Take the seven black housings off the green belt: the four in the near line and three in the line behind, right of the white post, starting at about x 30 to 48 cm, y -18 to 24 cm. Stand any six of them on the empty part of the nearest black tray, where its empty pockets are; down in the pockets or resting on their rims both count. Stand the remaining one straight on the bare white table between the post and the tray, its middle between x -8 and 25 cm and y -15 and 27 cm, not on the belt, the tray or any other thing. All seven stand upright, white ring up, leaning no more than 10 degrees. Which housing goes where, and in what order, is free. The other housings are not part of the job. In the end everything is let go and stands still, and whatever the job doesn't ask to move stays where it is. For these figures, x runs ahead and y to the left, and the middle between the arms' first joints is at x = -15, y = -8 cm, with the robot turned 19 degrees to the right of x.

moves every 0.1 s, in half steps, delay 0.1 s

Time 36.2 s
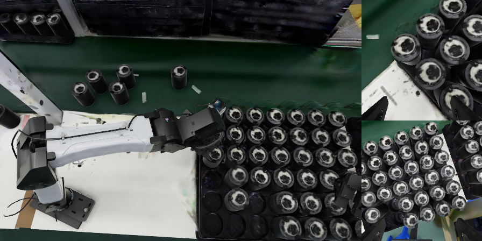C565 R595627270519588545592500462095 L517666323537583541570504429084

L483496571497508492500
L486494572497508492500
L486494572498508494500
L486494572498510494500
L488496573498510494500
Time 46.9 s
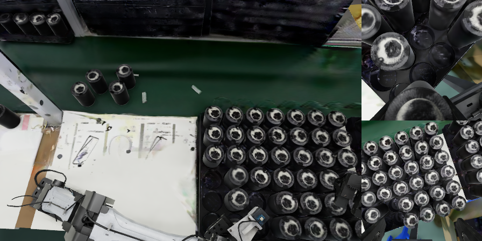C565 R595627270519588545592500462095 L536673253535587534566503425061

L511484515503494497490
L513482515503496495490
L514482516503496495490
L508480518503494495490
L508478518503496495490
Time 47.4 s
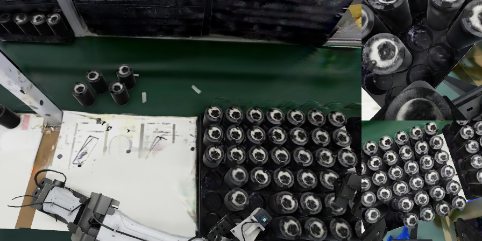C565 R595627270519588545592500462095 L538675253535587535566503425061

L505476515503496495490
L504472513503496495490
L504472513503496495490
L503474514503496495490
L500478513503496497490
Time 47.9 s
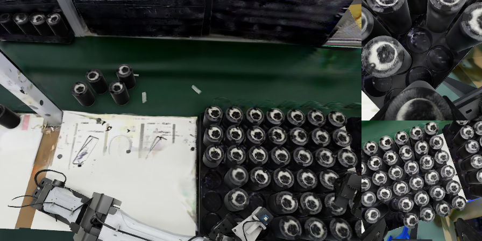C565 R595627270519588545592500462095 L539675253536587535566503425061

L497484511
L498484507
L499490503
L498496501
hold
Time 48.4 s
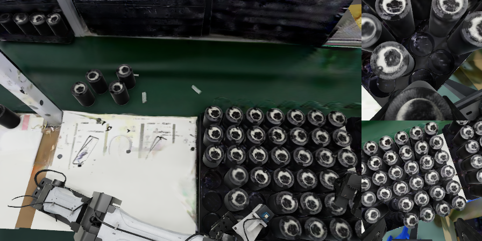C565 R595627270519588545592500462095 L539673255536586537567504426061

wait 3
L511508501
L520520504497502499490
L525528506
L527540510
L522540503
L518534496
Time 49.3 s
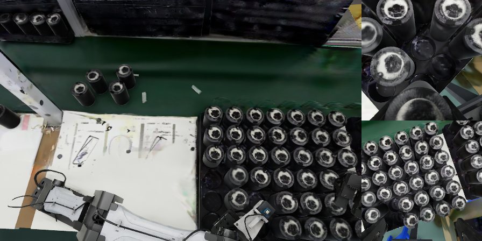C565 R595627270519588545592500462095 L541675257536586537568503427061

L514524491
L512522492
L510524492
L510524492
L508532493500504500490
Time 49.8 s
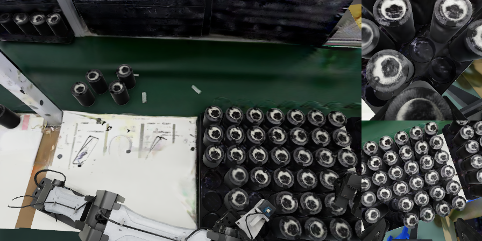C565 R595627270519588545592500462095 L542675257537585537568502427061

L509540495501504497490
L504548494505504496490
L504534492508504491490
L501516491508504491490
L500500494507504489490
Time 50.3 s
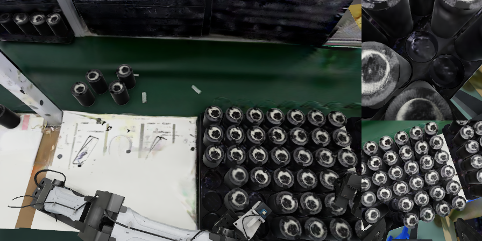C565 R595627270519588545592500462095 L542684257538584539568503427061

L499498492504504492514
L500498494503504495512
L502498493501504497511
L501498491
L499498490
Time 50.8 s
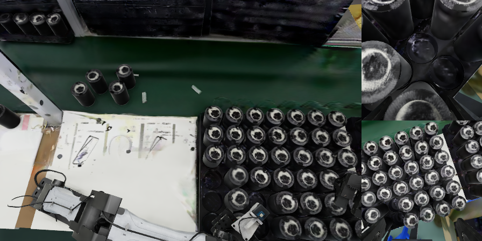C565 R595627270519588545592500462095 L542684257541582541569503427072

L499498490
L492476490
L487452485
L481424481
L478404478
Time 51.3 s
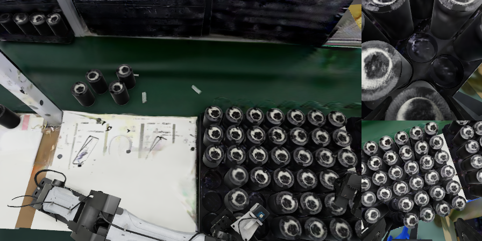C565 R595627270519588545592500462095 L542682257541582541568503426072

L468398487497500499512
L456404500499496503512
L439430526499494504507
L435450545499492504500
L427478560499492504500
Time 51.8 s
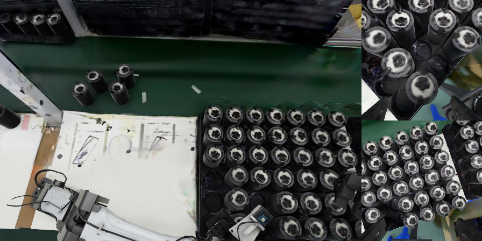C565 R595627270519588545592500462095 L536665255543581540567502425084

L437492569497492503500
L448502572496492501500
L457504567496494499500
L459504560493496498500
L458504556493498498500
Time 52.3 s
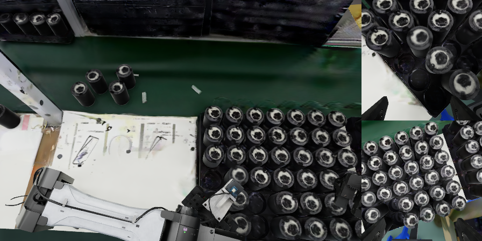C565 R595627270519588545592500462095 L522663270537582543571505430084

L456502559493498498500
L456502559493498498500
L456504557493498498500
L458506556493498498500
L458506556492498501500
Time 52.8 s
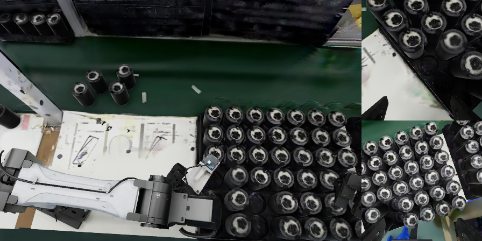C565 R595627270519588545592500462095 L510663284536582544574504433084

L458506556492498501500
L456508557492498501500
L453510556492500501500
L453510556492500501500
L455508555494500500500
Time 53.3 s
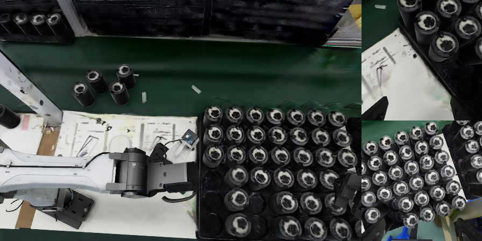C565 R595627270519588545592500462095 L499663298533583545578503438084

L457508554494500502500
L457508554494500502500
L458510556492500503500
L456512557492500501500
L457512554492502501500
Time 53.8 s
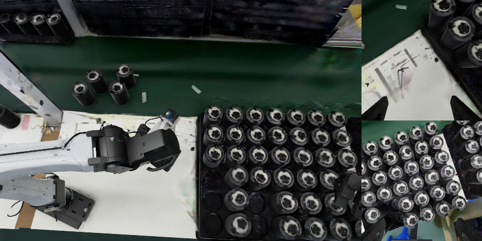C565 R595627270519588545592500462095 L487663312529584545582503442084

L457510554492502501500
L459508554494504500500
L461508555494504500500
L459510554493504498500
L461510555493504498500
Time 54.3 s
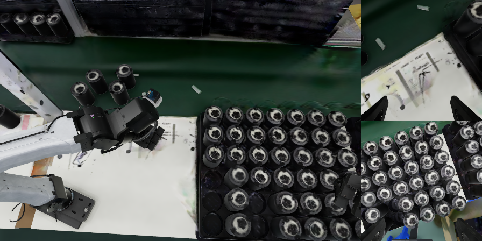C565 R595627270519588545592500462095 L475664326525585545585503447084

L461510555493504498500
L464508556493504498500
L464508556493506498500
L464508556493506498500
L466508557495506497500
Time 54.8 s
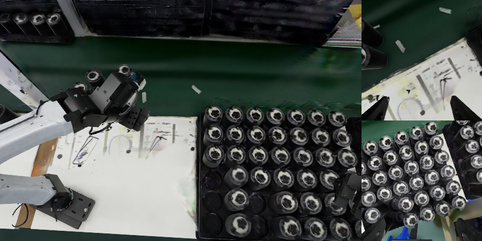C565 R595627270519588545592500462095 L463664339522587545587503451084

L468508561494506496500
L471510564494508496500
L472510568494508496500
L475508570498508494500
L477506571499508492500
